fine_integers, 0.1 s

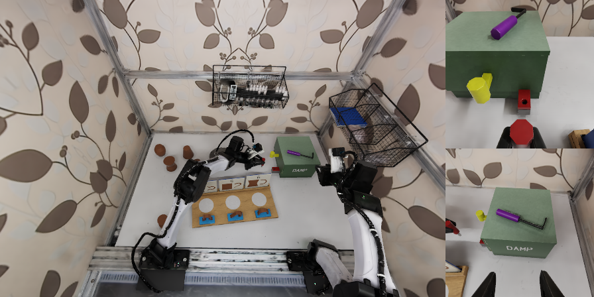R 299 -345 262, 86 7 -50, 9 -100 0, 40. L 434 -136 112, 5 -94 -33, -100 -5 -2, 16. Camera -124 55 898, 63 1 -77, 1 -100 -1
29916,-34511,26228,-26830,-1143,-15459,4014,43409,-13645,11219,14889,-14382,10698,1555

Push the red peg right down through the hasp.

29914,-34510,26243,-26823,-1142,-15475,4014,43259,-16493,10907,15102,-14240,10505,1050
